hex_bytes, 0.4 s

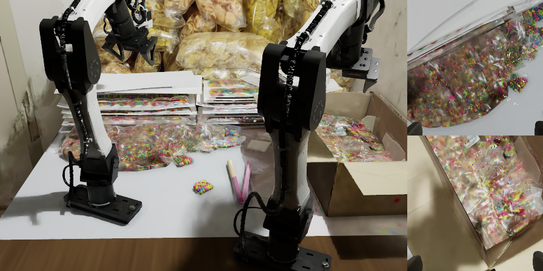R 319 323 847, 21 88 43, 91 -2 -41, 94. L -188 333 1066, 18 90 41, 91 1 -41, 94. Camera 642, 0 48 88, 100 0 0

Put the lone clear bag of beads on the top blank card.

8008008008008008000007B48B782483793F7AE000
